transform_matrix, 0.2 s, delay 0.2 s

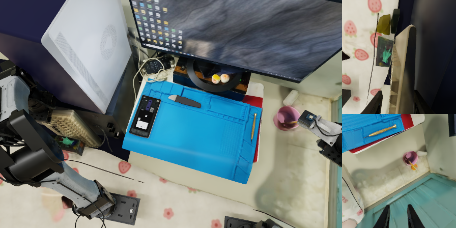R 281 -336 224, 39 -2 -92, 83 -43 36, 26. L 251 516 71, -3 13 -99, 99 15 -1, 44. Camera 43 39 807, 37 7 -93, 19 -98 0
right matrix: 0.404 0.828 0.390 0.281 0.903 -0.430 -0.022 -0.336 0.149 0.361 -0.921 0.224; gripper: 0.026
left matrix: -0.142 0.989 -0.031 0.251 0.981 0.145 0.127 0.516 0.130 -0.012 -0.991 0.071; gripper: 0.044

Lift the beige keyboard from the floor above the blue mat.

right matrix: 0.405 0.827 0.389 0.281 0.902 -0.431 -0.023 -0.336 0.149 0.360 -0.921 0.224
left matrix: -0.139 0.990 -0.021 0.252 0.983 0.140 0.117 0.512 0.119 -0.005 -0.993 0.064
